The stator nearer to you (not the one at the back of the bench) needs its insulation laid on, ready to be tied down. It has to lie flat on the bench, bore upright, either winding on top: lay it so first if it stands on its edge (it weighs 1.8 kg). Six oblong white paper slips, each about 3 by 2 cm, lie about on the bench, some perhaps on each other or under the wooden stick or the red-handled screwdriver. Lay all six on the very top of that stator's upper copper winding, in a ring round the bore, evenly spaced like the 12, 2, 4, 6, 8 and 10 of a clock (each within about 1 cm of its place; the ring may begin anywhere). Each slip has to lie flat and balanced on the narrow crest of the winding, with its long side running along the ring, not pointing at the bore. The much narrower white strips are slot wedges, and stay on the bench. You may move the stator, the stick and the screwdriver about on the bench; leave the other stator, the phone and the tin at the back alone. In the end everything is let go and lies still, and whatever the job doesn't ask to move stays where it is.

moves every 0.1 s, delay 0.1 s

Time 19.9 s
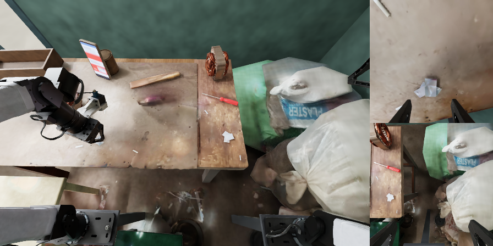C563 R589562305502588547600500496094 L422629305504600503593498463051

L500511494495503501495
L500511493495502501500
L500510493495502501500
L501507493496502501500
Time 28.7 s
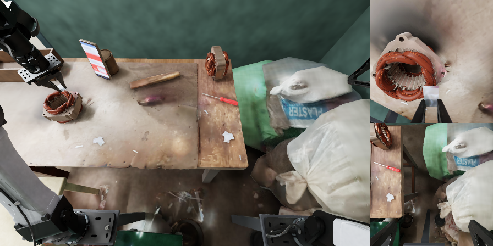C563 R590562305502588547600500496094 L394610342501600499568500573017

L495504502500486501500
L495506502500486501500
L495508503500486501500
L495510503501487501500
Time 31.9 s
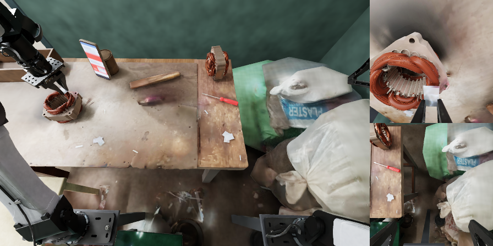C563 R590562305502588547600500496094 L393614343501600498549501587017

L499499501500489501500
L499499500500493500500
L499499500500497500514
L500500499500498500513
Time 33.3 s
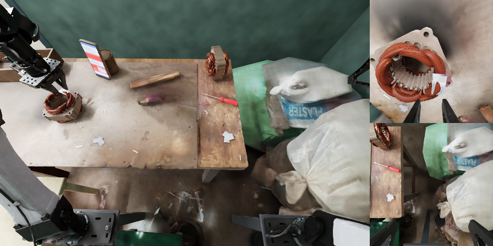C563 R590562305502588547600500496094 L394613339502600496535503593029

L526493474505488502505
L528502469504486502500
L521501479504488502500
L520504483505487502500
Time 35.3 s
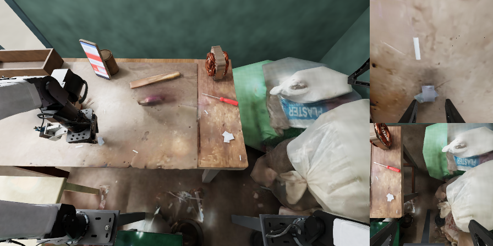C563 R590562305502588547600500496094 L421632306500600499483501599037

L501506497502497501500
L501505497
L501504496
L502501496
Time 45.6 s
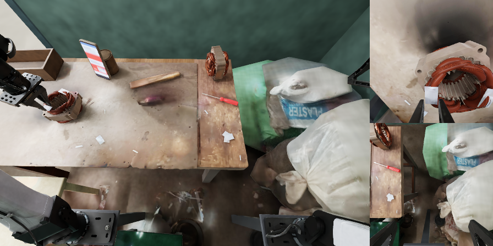C563 R590562305502588547600500496094 L383614327500600499533501594024

hold
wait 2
L502491500
L502483500
L515481493500504500500
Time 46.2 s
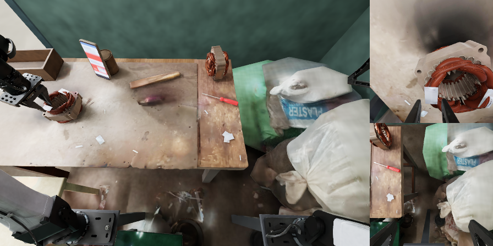C563 R590562305502588547600500496094 L383613327501600499533501594028

L528482486500507500500
L530485483500507500500
L535488481501509500506
L535493482503510501506
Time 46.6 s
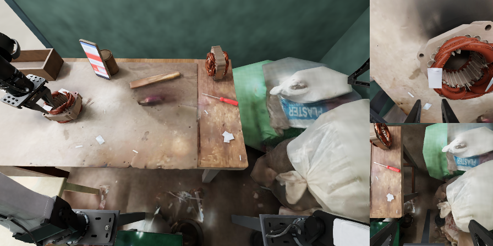C563 R590562305502588547600500496094 L389612323502600496538503593029

L539501480503511501500
L529500489504509501500
L526502493505509501500
L526507494506510501500
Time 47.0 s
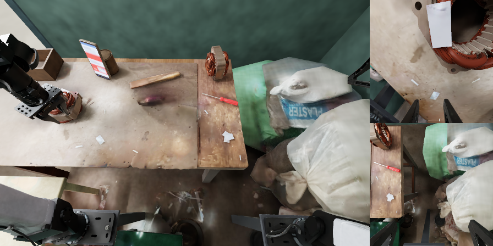C563 R590562305502588547600500496094 L401614316502600494547504588033

L532512488505511501500
L526506493505509501500
L526506496507509501507
L527508495507509501507
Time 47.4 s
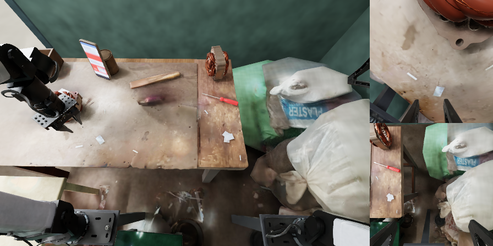C563 R590562305502588547600500496094 L410620310502600493556504582034

L531512490506510501500
L526507494506508501500
L518509500506507501500
L512510503506505501500
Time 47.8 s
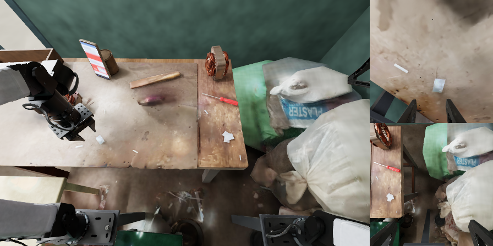C563 R590562305502588547600500496094 L419625305501600494566504575039

L510512502505505500500
L509510502505505500500
L509507503505505500500
L507504504505504500500
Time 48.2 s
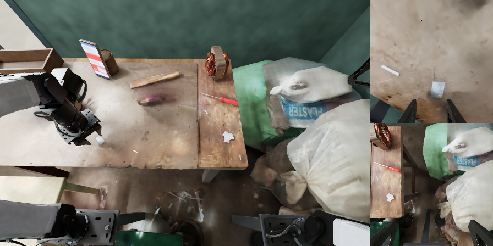C563 R590562305502588547600500496094 L421630304501600495568503573039

L505503505504504500500
L504503505504504500500
L503505504503504500500
L503507502502504500500
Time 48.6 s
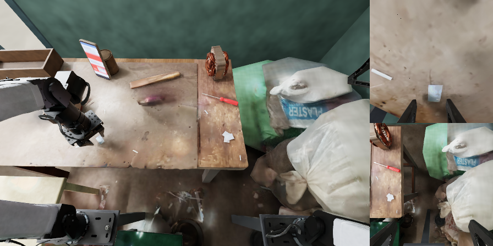C563 R590562305502588547600500496094 L422632304501600497570502571039

L503506502502504500500
L503504502502503500500
L503502502502503500500
L502500502
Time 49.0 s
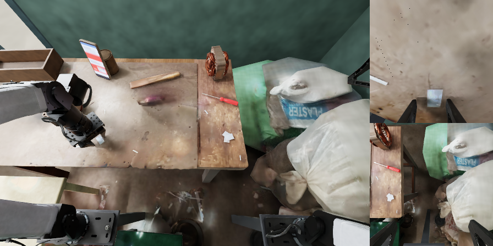C563 R590562305502588547600500496094 L422634304501600498572501570039

L502499502
L502499501
L502499501
L502499501
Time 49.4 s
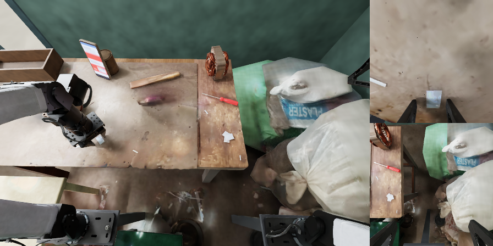C563 R590562305502588547600500496094 L422634305501600499573500569039

L502499501
L502499501
L502499501
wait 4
L500502500500500500495
L500505500500500500495
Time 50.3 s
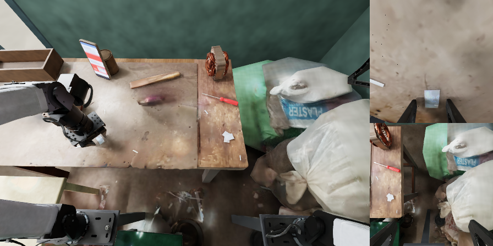C563 R590562305502588547600500496094 L423634305501600499573500568039

L500508500500500500495
L500509500500500500495
L500508500
L500507501
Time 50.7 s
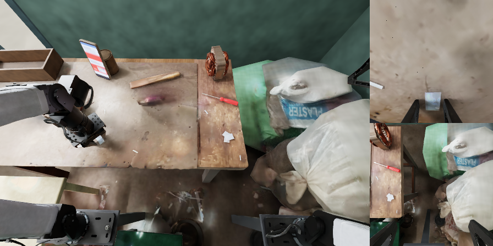C563 R590562305502588547600500496094 L422635305500600499573500568032

L500507501500500500495
L501507501500500500495
L501507500500500500495
L501507500499500500495
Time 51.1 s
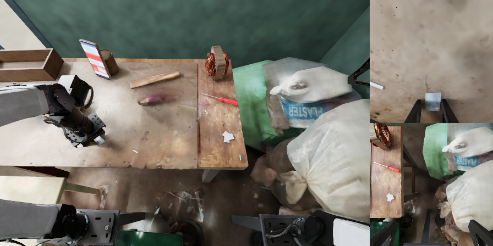C563 R590562305502588547600500496094 L422635305500600499573500568027

L501507500499500500495
L501507500499500500495
L501506500499500500495
L500507499499500499495
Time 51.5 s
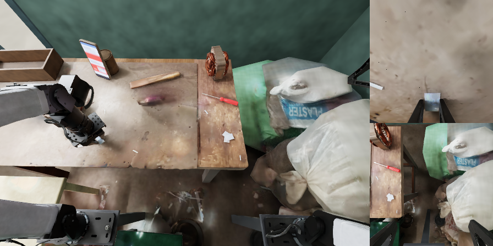C563 R590562305502588547600500496094 L422635305500600500573500568021

L500507499499500499495
L500507499499500499495
L501507499499500500495
L501507499499500500495
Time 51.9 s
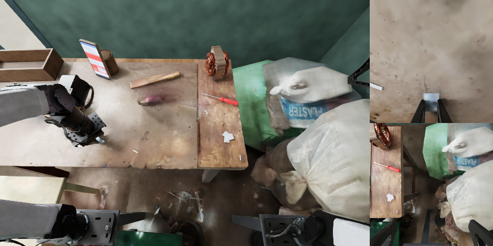C563 R590562305502588547600500496094 L422635305500600500574500568017

L500507499499500500495
L500499499499499499508
L500490499
L496474503499504499500
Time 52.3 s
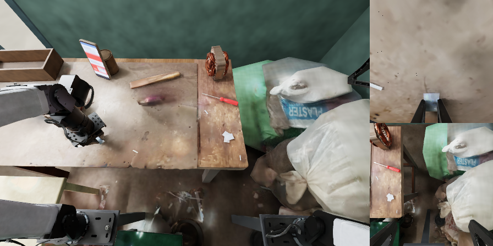C563 R590562305502588547600500496094 L422635305500600500574500568017

L492457508499510500500
L479448524500516500500
L467449532499520500500
L463461528497520500500
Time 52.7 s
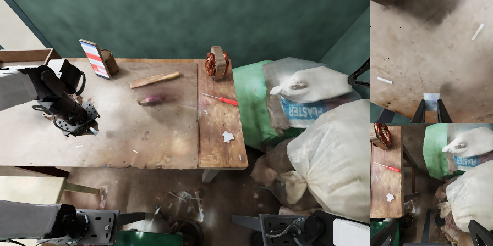C563 R590562305502588547600500496094 L420624312500600503580498560017

L468474520494520500500
L473480514492520500500
L482485508494516500500
L480486512495515500500
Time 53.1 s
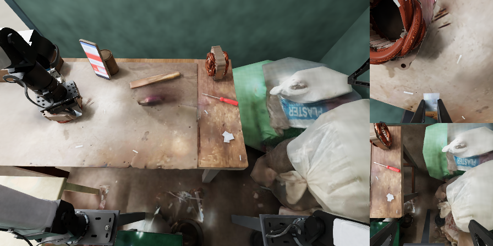C563 R590562305502588547600500496094 L408613324500600503590499544017

L477487514495515500500
L473486521496514500500
L477489516497512500500
L481496510497512499500
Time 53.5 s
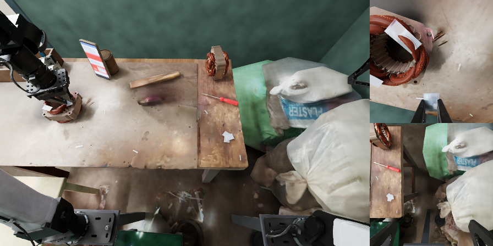C563 R590562305502588547600500496094 L402610331500600502594499534017

L484501507496511499500
L484504508497510499500
L486505509497509500500
L488504507498508500500
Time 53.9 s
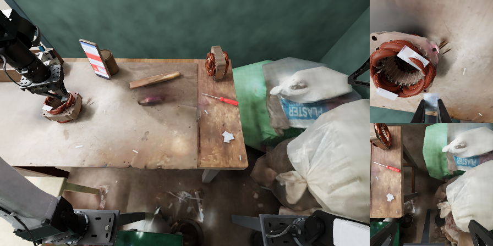C563 R590562305502588547600500496094 L398610334501600500597499523017

L491502505499506500500
L493503502499504500500
L494505501499503500500
L494508501
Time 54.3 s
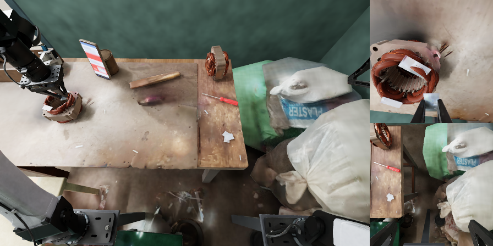C563 R590562305502588547600500496094 L396611336501600499599499517017

L494511501499502500500
L494512501
L495510501
L495508501
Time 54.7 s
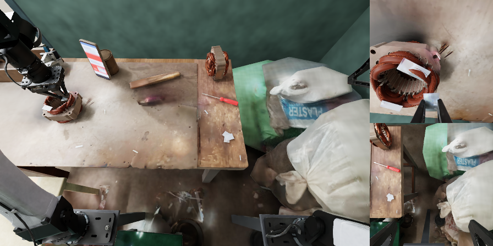C563 R590562305502588547600500496094 L396613336501600499599499514017

L495506501
L495506500
L495506500
L495506500
L495505500
L495505500
L495505500
L495505500
L495505500
L496504500
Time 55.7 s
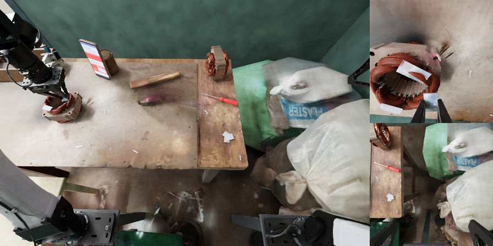C563 R590562305502588547600500496094 L396614336501600499599499514017

L497502500
hold
hold
hold
L500499501500501500514
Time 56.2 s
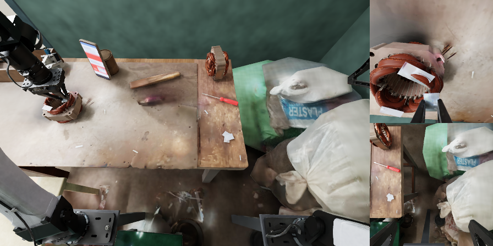C563 R590562305502588547600500496094 L395615336501600498599499514017

L500499501500501500513
L500499501500501500508
hold
hold
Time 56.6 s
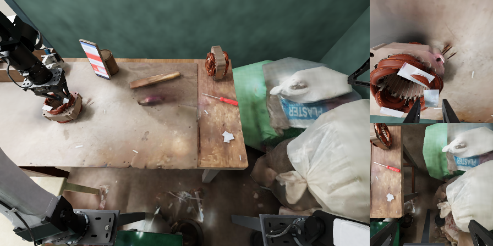C563 R590562305502588547600500496094 L395615336501600498599499514029

hold
L501491501
L501482501
L516480497501504500500
L531483491500508500500
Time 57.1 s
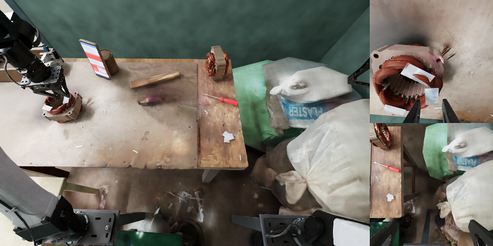C563 R590562305502588547600500496094 L395612337501600499599499514029

L533488487499508500500
L540489486501510500500
L541490487503510500500
L544493487504511500500
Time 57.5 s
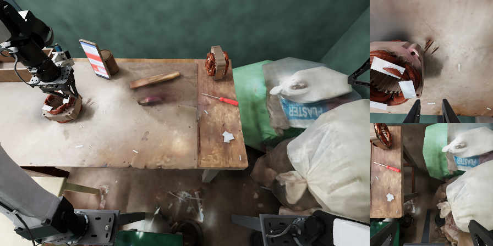C563 R590562305502588547600500496094 L405612334501600497600499504029

L532493493505508500500
L534494496505509500500
L537496496506509500500
L543497493505511499500
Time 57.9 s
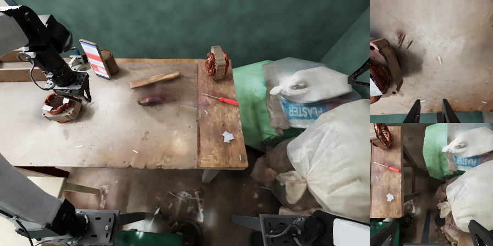C563 R590562305502588547600500496094 L416613331500600497600499492029

L535495494505508499500
L535494495506508499500
L537495494506508499500
L542497492505509499500
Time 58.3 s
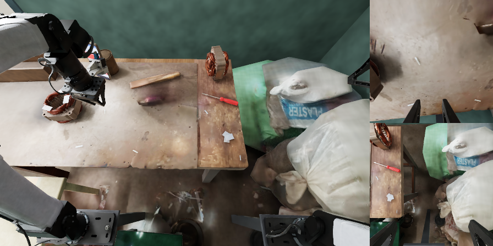C563 R590562305502588547600500496094 L427614329500600498598499480029

L535495495505507498500
L535496494505507498505
L536496493505507498505
L542497491505509498500
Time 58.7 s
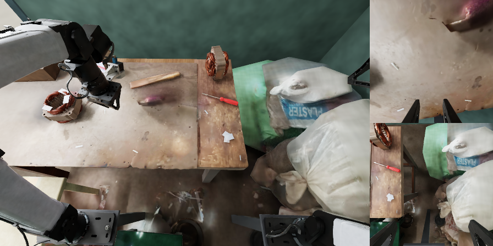C563 R590562305502588547600500496094 L440616326500600499595499469034

L536495493505508498500
L535496493505507497500
L537496493505507497500
L542497491505509497500
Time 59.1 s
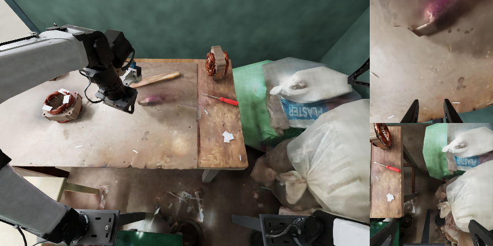C563 R590562305502588547600500496094 L450617324501600501591500459034

L535496493504507497500
L536498492503508497500
L537500492503508497500
L543502492503509497500
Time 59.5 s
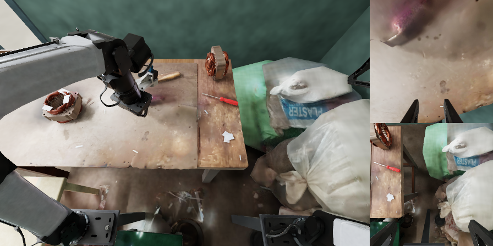C563 R590562305502588547600500496094 L462617321502600504586500449034

L536502494502507497500
L537503495502507497500
L540502497502508497500
L546501496503509496500
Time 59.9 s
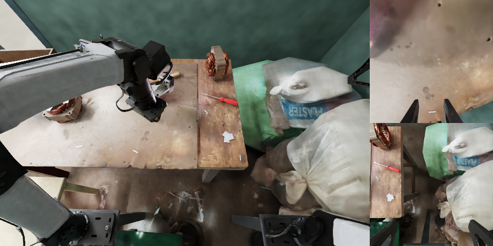C563 R590562305502588547600500496094 L472619318503600504580499440034

L539500496503508497500
L539501494502508497505
L540501495502508496505
L546502495502509496500
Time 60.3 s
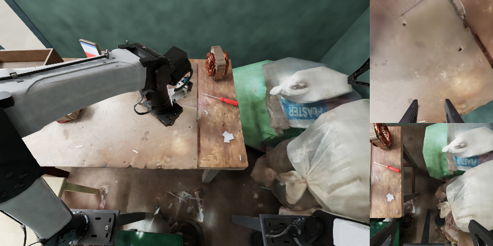C563 R590562305502588547600500496094 L484621316505600505573500431037

L537501495502508496500
L539501493501509496500
L541501493501509496500
L547502493501511496500
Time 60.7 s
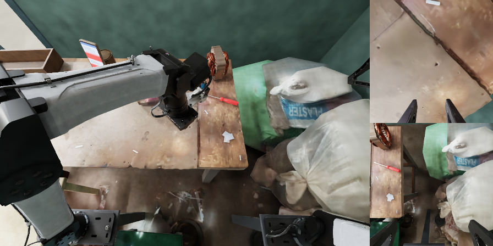C563 R590562305502588547600500496094 L497623314508600506565499424038

L536502492501509497500
L537502489500510497500
L539501489500511497500
L546502490500512497500
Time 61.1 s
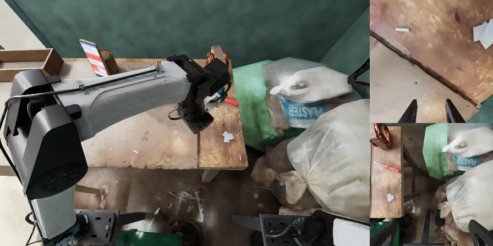C563 R590562305502588547600500496094 L508624312510599506558499418038

L534502491500510498500
L534503486499511498500
L535503485499512499500
L541503487499512498500
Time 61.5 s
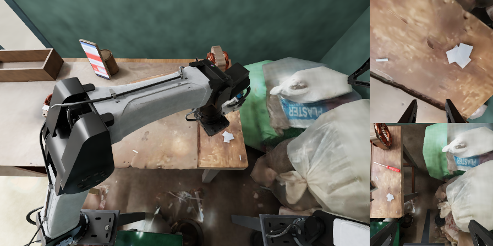C563 R590562305502588547600500496094 L520626311513599506548499413038

L533503488499510498500
L526507486498510499500
L519508487498510500500
L520509490498509499500
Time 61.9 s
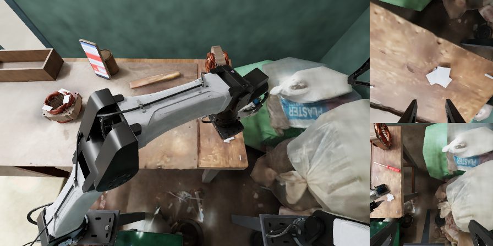C563 R590562305502588547600500496094 L530628308515599506539499408038

L517509491498508499500
L514507491498507499500
L511503491498506499500
L509503491498506499500
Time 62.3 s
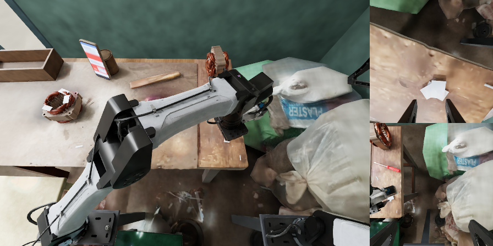C563 R590562305502588547600500496094 L534631308515599504533499406038

L507505492498505498500
L505508493499505499500
L505510493499504499500
L505510493499504499500
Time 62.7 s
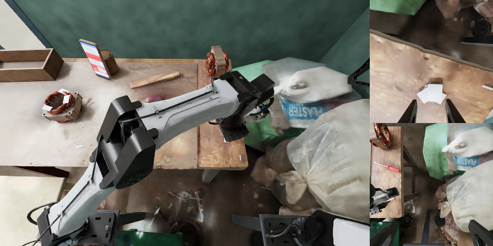C563 R590562305502588547600500496094 L535632308516599503530498404038

L505508493499503499500
L505506493499503498500
L504505493
L504504493
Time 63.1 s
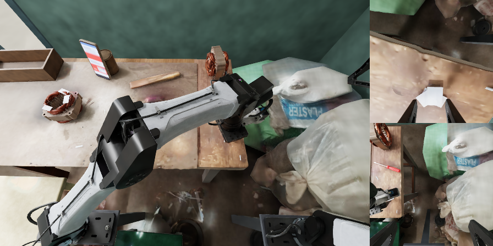C563 R590562305502588547600500496094 L535634307516599503528499404038

L505500494
L506499494
L505499494
L505499494
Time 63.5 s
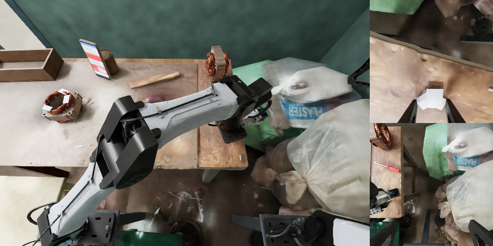C563 R590562305502588547600500496094 L535635307516599503527498404038

L505499494
L505499494
L505499494
L505498494
L504499494
L503499495
L501499497
L501498498
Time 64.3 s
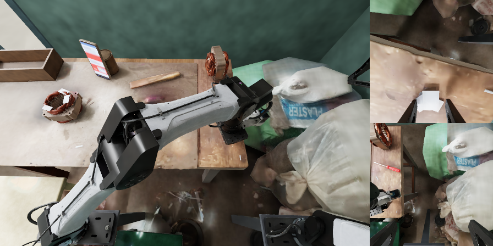C563 R590562305502588547600500496094 L536635306516599502527498404038

L501498498
L501497498
L501497498
L501497498
L501497498
L501497498
L501497498
L501497499
L501497499
L501496499
L501497499500500500495
L501497499500500500495
L502496499
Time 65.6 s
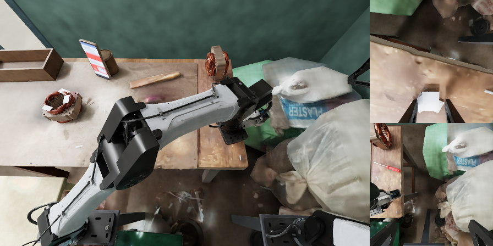C563 R590562305502588547600500496094 L536635306516599502527497404035

L502496499
L502496499
L502496499
L502498500
L502500500
L502502500
L502504500
L502504500
L501504499
L500504499499500500495
L500504499499500500495
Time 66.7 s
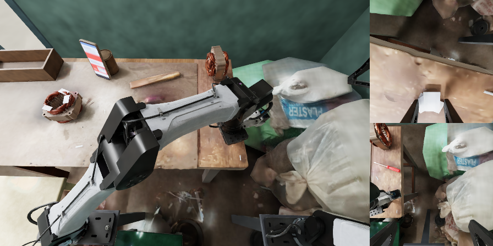C563 R590562305502588547600500496094 L536635306517599502526498404033

L500504498499500500495
L499504498499500500495
L499503498499500501495
L499503498499500501495
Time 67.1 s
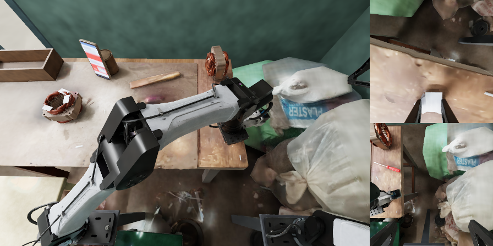C563 R590562305502588547600500496094 L536636306517598502526498404026

L499503497499501501495
L499503498499501500495
L499503498499500500495
L499503498499500501495
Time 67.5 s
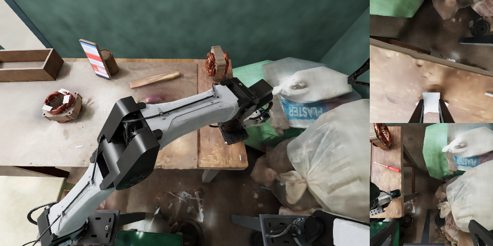C563 R590562305502588547600500496094 L536636307518598503526498403020

L498503497499500501495
L498503497499500501495
L499503497499500501508
L498494498
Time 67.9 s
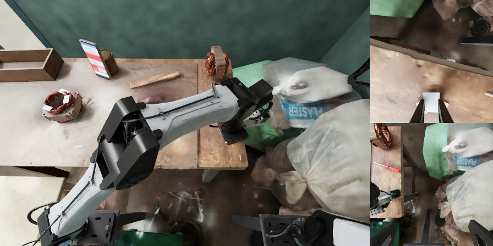C563 R590562305502588547600500496094 L537636307518598503526498403019

L498486498
L484480501499499501500
L472475504499498500500
L468476504
